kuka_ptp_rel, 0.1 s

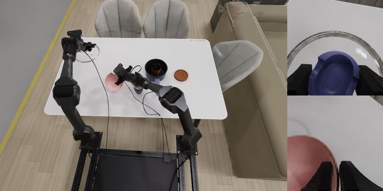R joints 48 123 -93 -7 6 -8, 414 153 136, 57 62 -54, 80 -56 20, 7. L joints 9 108 -108 1 55 -3, 507 359 265, 64 10 -76, 16 -99 0, 52. Camera -193 -46 955, 48 3 -88, 4 -100 -1

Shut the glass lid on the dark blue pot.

R: PTP_REL {A1 0.30, A2 1.30, A3 -1.14, A4 -0.72, A5 0.61, A6 4.90}
R: GRIP(0.4)
L: GRIP(11.1)
